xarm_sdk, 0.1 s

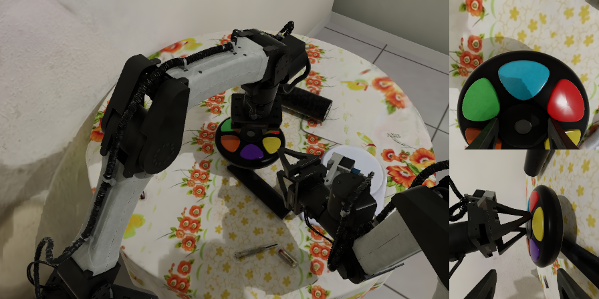R 326 -9 107, 70 69 -16, -12 -11 -99, 64. L 413 75 93, 18 10 -98, 25 -97 -6, 53. Camera -120 -2 719, 59 15 -80, 26 -97 0
right.set_servo_cartesian([326.1, -8.8, 107.0, -99.4, 0.1, -45.4])
right.set_gripper_position(576)
left.set_servo_cartesian([413.1, 74.7, 92.6, -176.8, -11.4, 13.7])
left.set_gripper_position(477)

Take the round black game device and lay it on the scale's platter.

right.set_gripper_position(565)
left.set_servo_cartesian([412.2, 77.2, 127.6, -179.5, -13.6, 14.7])
left.set_gripper_position(408)
